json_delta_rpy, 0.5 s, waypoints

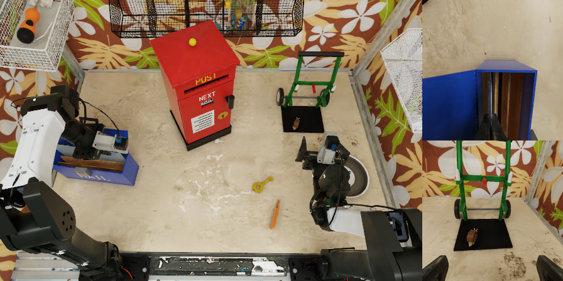R 360 -315 123, 98 -15 -15, -14 -99 8, 92. L 312 333 150, 2 -24 -97, -99 13 -5, 3. Camera -5 10 855, 45 2 -89, 1 -100 -2

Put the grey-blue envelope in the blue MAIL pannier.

{"right": {"position": {"x": 0.1, "y": 0.0, "z": 0.0}}, "left": {"position": {"x": 1.7, "y": -2.2, "z": -21.4}, "rotation": {"roll": -2.0, "pitch": 0.9, "yaw": -0.1}, "grip": 0.00}}
